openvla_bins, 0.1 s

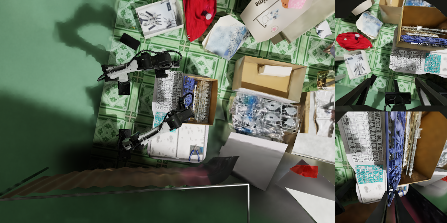R 85 23 1750, 20 -10 97, 98 10 -20, 14. L -6 -261 1667, 44 -2 90, 1 100 1, 94. Camera 1985, 5 1 -100

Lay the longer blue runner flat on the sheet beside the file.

125 129 122 126 140 128 0 128 128 128 128 128 128 255
